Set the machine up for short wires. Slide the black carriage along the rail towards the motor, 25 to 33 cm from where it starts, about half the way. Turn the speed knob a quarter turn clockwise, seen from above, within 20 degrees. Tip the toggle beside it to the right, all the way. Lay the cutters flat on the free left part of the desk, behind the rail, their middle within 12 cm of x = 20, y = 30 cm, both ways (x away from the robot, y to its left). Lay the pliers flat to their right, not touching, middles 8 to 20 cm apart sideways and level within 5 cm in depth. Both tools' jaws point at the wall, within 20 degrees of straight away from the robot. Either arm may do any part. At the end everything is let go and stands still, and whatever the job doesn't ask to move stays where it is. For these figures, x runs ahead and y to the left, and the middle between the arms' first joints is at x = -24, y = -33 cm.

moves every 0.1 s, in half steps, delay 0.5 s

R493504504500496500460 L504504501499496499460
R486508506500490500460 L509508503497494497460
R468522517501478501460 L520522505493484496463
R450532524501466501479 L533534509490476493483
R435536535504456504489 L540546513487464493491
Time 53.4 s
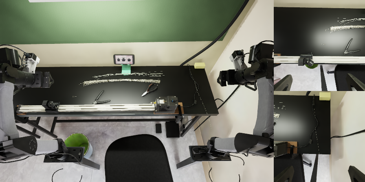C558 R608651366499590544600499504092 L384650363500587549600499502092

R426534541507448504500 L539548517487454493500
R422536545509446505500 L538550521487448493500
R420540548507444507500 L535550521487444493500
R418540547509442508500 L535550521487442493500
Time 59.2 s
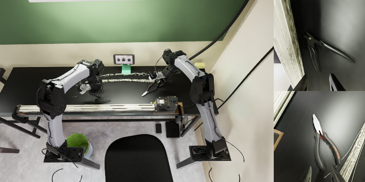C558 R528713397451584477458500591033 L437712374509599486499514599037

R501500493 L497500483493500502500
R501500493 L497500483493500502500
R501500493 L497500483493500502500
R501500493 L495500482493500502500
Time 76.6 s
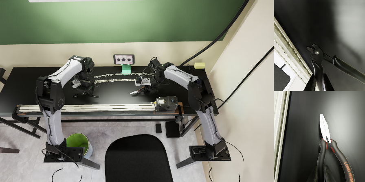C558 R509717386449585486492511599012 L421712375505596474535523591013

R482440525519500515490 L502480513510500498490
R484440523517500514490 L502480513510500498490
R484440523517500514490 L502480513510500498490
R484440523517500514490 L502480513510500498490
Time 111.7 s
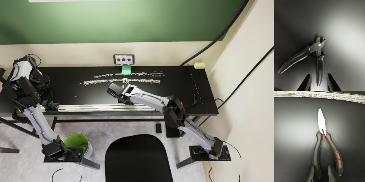C558 R483718378500587549600496506026 L345718393502600499580499559028

R565382492496502504500 L501438476516520507500
R570378489495500506500 L498438479520524508500
R581374483492500503500 L500440467521528506500
R567382486 L498442482521522506500
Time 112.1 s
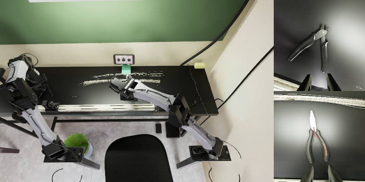C558 R490707377500590543600498504026 L345712387502600498585499553028

R573386486496498504500 L498444487523522508500
R580394479492496503500 L501450487523524508500
R594394475487496502500 L503454479521526506500
R602398475489496503500 L501452476523526508500
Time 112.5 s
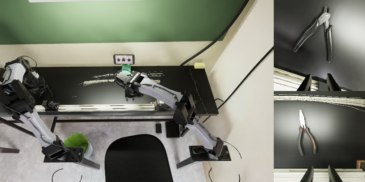C558 R497701376501593536600498502026 L346709381502600500589499546028

R607406471489496503500 L499452477523528508500
R596418467489494503500 L501456484523526508500
R592428468490494505500 L502460486523526508500
R594442467490492505500 L502466483523526508500
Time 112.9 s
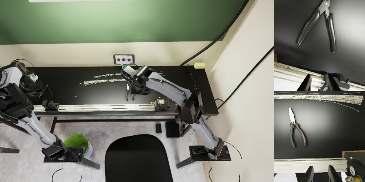C558 R507693374502597526600499499026 L346707374501600504593497536028

R578446472494492503500 L502466489521522506500
R574446473496492504500 L503466491523522508500
R571448476497492506500 L503468494523524508500
R560452477499492504500 L503468497520520508500
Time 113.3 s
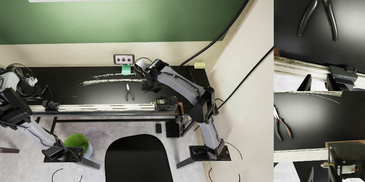C558 R521688371502599515600499496026 L346706368501600509597497526028

R557450482502492507500 L500466500520518508500
R552450483503490506500 L500468503520516508500
R550454481503490506500 L501470501519514506500
R545452487506492505500 L503470503517514505500
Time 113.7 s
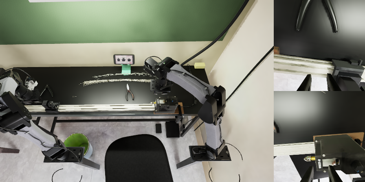C558 R533689367503600504600497495026 L347707363502599513599496516028

R541452486506492505500 L500468506516512507500
R536452487506490505500 L503468506516512507500
R531452490509490505500 L502468507516510507500
R531452490509490505500 L502466507516508507500
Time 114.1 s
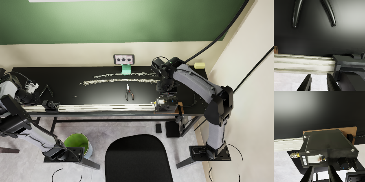C558 R539690365503600499600497494026 L348708361502599515599496510028

R531452488509492503500 L500468508517508505500
R531452490509492503500 L502468507516508504500
R527450492510492504500 L502468510514506505500
R527452489510492504500 L500466511514506505500
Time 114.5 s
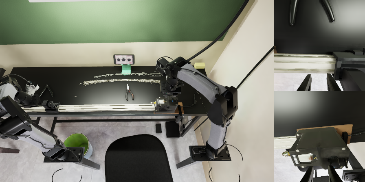C558 R543690364502600495600498494026 L348709359502599517600497505028

R525452488510492504500 L502466513514504505500
R522450491511492502500 L502466513514504505500
R518450492511492502500 L502466513513502504500
R517450494511492502500 L502466513513502504500
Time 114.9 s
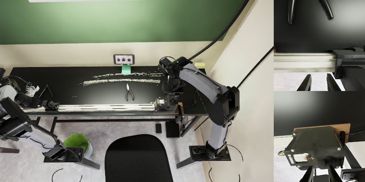C558 R546691364502600493600498494026 L348709358503598518600497503028

R517450494511492502500 L501464514513502504500
R517452494511492502500 L501464514513502504500
R517452494511492502500 L499464513513502504500
R517452494511492502500 L499464513513502504500
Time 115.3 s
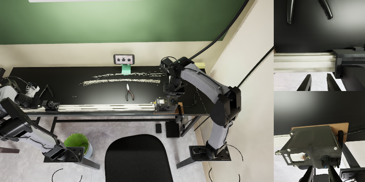C558 R547691363501600493600498494026 L348709358502598518600497501028

R517450494511492502500 L501466514513502504500
R517450494511492502500 L501466514513502504500
R517454494511494502500 L501464514513502504500
R514460494509496503500 L501464514513502504500
R513462495509496503500 L501466514513502504500
R513464495507496501500 L501464514512502505500
R513464495507496501500 L501466514512502505500
R513464495507496501500 L501464514512502505500
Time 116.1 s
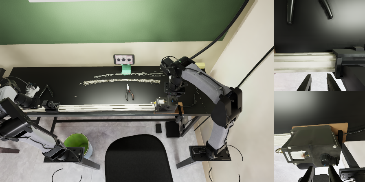C558 R547690363501600493600499495026 L348709357503598519600497501028

R513464495509496503500 L501466514512502505500
R511464497510496501500 L501466514512502505500
R508466497509496503500 L501466514512502505500
R508472497507496501500 L501466514512502505500
R507476498507496501500 L501464514512502505500
R507476498507496501500 L502468513510502504500
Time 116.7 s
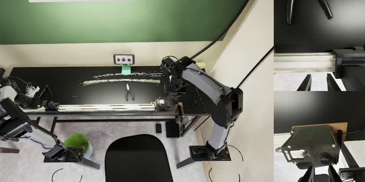C558 R548689363501600493600499495026 L348709357503598519600497501028

R507476498507498501500 L500476511509502503500
R507476498507498501500 L502484510506502500500
R507476498507498501500 L502486510
R507476498507498501500 L502486510
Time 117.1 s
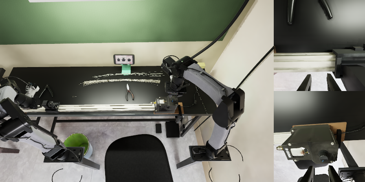C558 R548688362500600494600500496026 L348708358502598520600498501028

R507476498507498501500 L500486508
R507478498506498500500 L500486508
R506484500 L500486508
R504494504 L500486508
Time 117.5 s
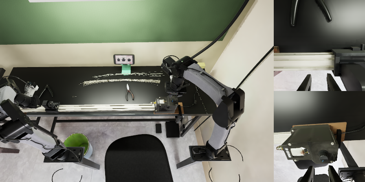C558 R548688362500600494600500496026 L348707358501598522600499501028

R502496507 L500486508
R500496508 L500486508
R500496508 L499486507
R500496508 L499488507
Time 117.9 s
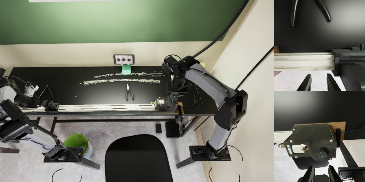C558 R549685361499600496600501496026 L348706358501598522600498501028

R500496508 L499492504
R502498507 L500496503
R502498507 L501496501
R502498507
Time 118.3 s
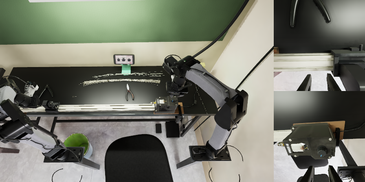C558 R549685361499600495600501496026 L348706359502597523600498501028

R502498507
R502498507 L500496500
R502498507
R500500506
R502502504 L499496501
L499496501
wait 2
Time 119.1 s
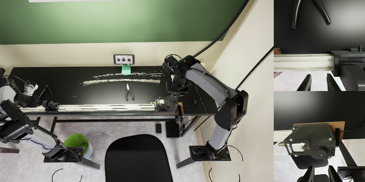C558 R549684362499600496600501497026 L348705359501597524600499500028

hold
R499506501500500500495 L513498501
R499506501500500500495 L524500501
R500512500500500500492 L541500500
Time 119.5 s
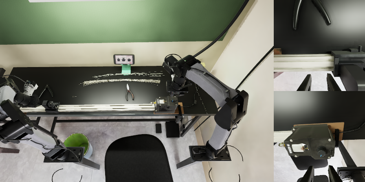C558 R549684362500600497600500497026 L348705359501597524600499500028

R500516500500500500492 L558508497
R501522499500500500492 L577518490496496496500
R500526497500500500494 L587522488493492496500
R499522501 L576522489493492496500
R495518506 L585522491493492493500
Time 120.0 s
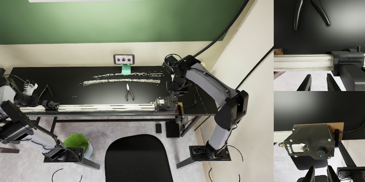C558 R549684362500600497600500497021 L349703360500597526600500499028

R495516506506500503500 L589524487493490493500
R495518506506500503500 L597526487491490495500
R495516506507500504500 L600526487491490495500
R493514504506502505500 L597526487490488493500
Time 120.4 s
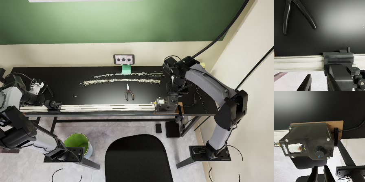C558 R550687361502600495600498497010 L361701361499596528600502496028

R493514504506502505500 L592526487491486495500
R493512504506502505500 L592526487491486495500
R493514504506502505500 L593526485491486495500
R493512504506502505500 L586526484491486495500
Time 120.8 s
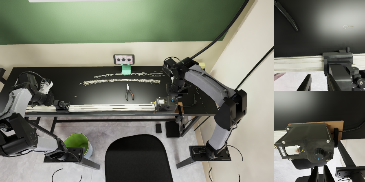C558 R550688361502600494600498497010 L372701362499596528600502495028

R493512504506502505500 L586526484491484497500
R493512504506502505500 L584526486491484497500
R493510504504502504500 L570526486491484497500
R493510504504502504500 L570524486493484499500
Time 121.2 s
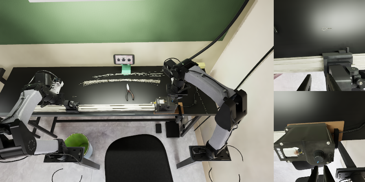C558 R550690361502600495600498497010 L387701362500596528600502494028

R493510504504502504500 L569526488492486500500
R494510503504502504500 L555526491492488500500
R494512503504502504500 L549526494492488500500
R494510503504502504500 L544522500493488502500
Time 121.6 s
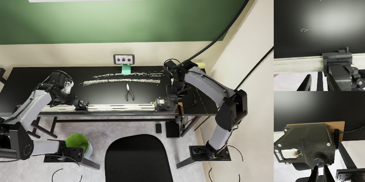C558 R550691360502600495600498497010 L402701362501596528600501494028

R494508503506502505500 L544520500493490502500
R493506504506502505500 L540520501494490503500
R493506504506502505500 L533520500493490504500
R493506504504502504500 L528520502495492506500
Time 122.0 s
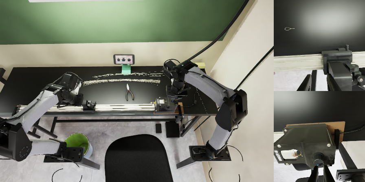C558 R550692360502600495600498497010 L412702361501596527600500496028

R493506504504502504500 L521520501495492506500
R494506503504502504500 L518520501496492504500
R494506503504502504500 L516520501496492504500
R494506503504502504500 L518520501496494504500
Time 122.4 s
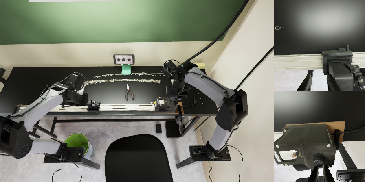C558 R551692360502600495600498497010 L419702361502596527600499497028

R494506503504502504500 L516520501496496504500
R494506503504502504500 L514520502496496504500
R494504503 L514520502496496504500
R493502504 L513520501496496504500
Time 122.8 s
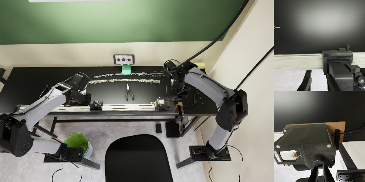C558 R551692360502600495600498497010 L422702361501596527600499498028

R494500503 L510520501495496506500
L506520503495496506500
L504520501496496504500
L504520501496496504500
